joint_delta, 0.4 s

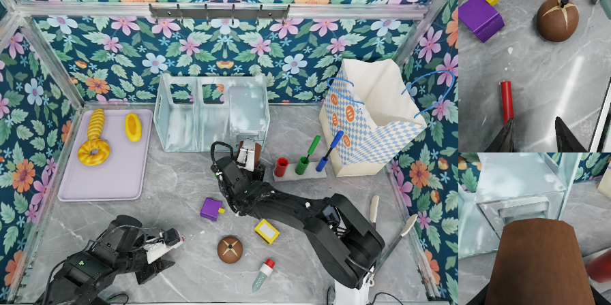R joints 43 113 69 0 47 36, 432 -71 97, 85 -20 -48, -23 -97 0, 73. L joints -28 45 25 -37 24 28, 148 154 75, 22 -56 -80, -90 -43 5, 43. Camera -5 -2 853, 53 -1 -85, 0 -100 1

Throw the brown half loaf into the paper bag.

R456293470373463439490 L216792771406353093501
